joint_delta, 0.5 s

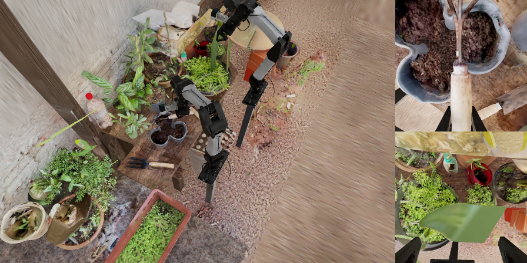R joints -12 76 97 -84 -7 -11, 273 -307 314, 47 3 -88, 2 -100 -2, 95. L joints -30 93 72 -65 -11 -70, 281 149 123, 17 13 -98, 65 -76 1, 22. Camera -176 762 1361, 23 -41 -88, -87 -49 0

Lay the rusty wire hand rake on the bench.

L411420398595514800478
